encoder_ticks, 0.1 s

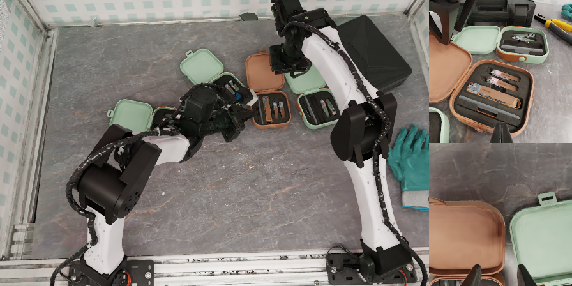R joints 19 145 142 -73 4 13, 517 -145 68, 23 1 -97, 7 -100 1, 33. L joints -33 120 60 31 30 15, 387 -44 55, 37 -83 -42, -91 -40 0, 0. Camera -20 47 880, 37 1 -93, -3 -100 -2
2262,3695,3667,1214,2089,2202,33,1672,3409,2726,2403,2393,2221,0

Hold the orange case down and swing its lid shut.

2258,3699,3678,1210,2083,2194,33,1667,3430,2748,2413,2387,2212,0
